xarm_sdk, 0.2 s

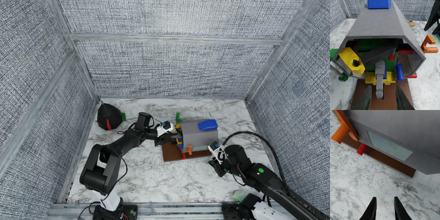R 203 -162 134, 51 36 -78, 57 -82 -1, 26. L 332 39 147, 10 -91 -40, -99 -11 -1, 36. Camera -92 98 900, 63 -3 -78, -1 -100 3
right.set_servo_cartesian([203.3, -162.0, 133.8, -179.5, -38.7, 34.7])
right.set_gripper_position(239)
left.set_servo_cartesian([332.1, 38.8, 147.2, -178.3, -66.3, -85.4])
left.set_gripper_position(328)

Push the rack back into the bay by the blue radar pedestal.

right.set_servo_cartesian([203.2, -162.0, 133.7, -179.5, -38.6, 34.7])
right.set_gripper_position(243)
left.set_servo_cartesian([341.7, 24.7, 132.7, -179.0, -65.3, -82.8])
left.set_gripper_position(334)
